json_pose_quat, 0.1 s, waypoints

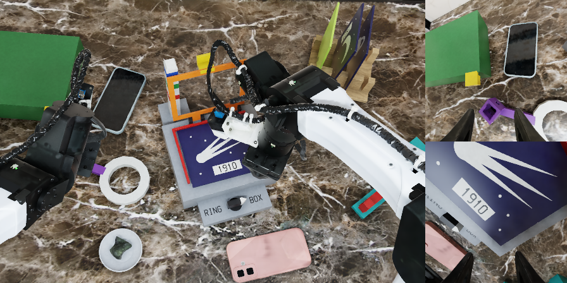R 290 -111 95, 0 7 -100, 90 -43 -4, 49. L 326 233 119, 68 14 -72, -16 -93 -33, 47. Camera -3 7 850, 40 -3 -92, 0 -100 4
{"right": {"position": [0.290, -0.111, 0.095], "rotation": [0.033, -0.845, -0.533, -0.018], "gripper": 0.049}, "left": {"position": [0.326, 0.233, 0.119], "rotation": [0.128, -0.918, 0.134, -0.351], "gripper": 0.047}}

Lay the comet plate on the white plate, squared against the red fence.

{"right": {"position": [0.298, -0.117, 0.084], "rotation": [-0.003, -0.863, -0.506, -0.006], "gripper": 0.050}, "left": {"position": [0.351, 0.274, 0.101], "rotation": [0.014, -0.923, 0.068, -0.377], "gripper": 0.048}}
